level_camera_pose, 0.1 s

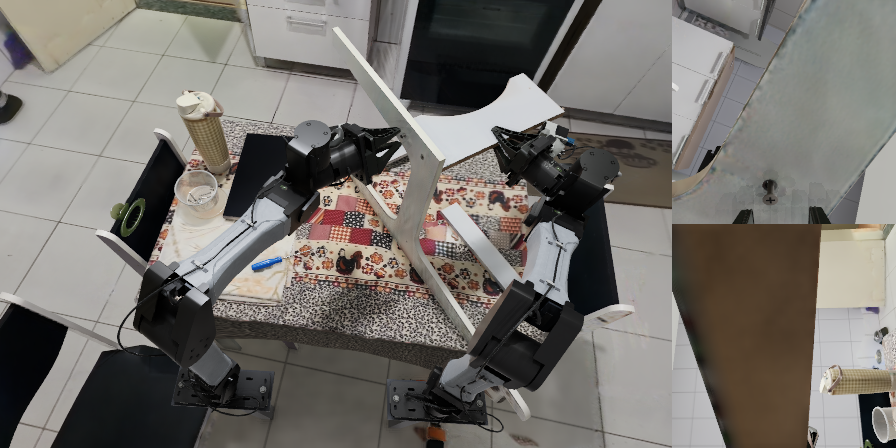R 307 578 520, -62 -3 78, -5 100 0, 14. L 111 565 499, 86 3 51, -19 -91 37, 26. Camera 925, 1 87 49, 100 -1 0
R577644380438497578495600500014 L528641375586503551481409537026

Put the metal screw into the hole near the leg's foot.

R577644380438497578495600501008 L529643376586504550482409538026
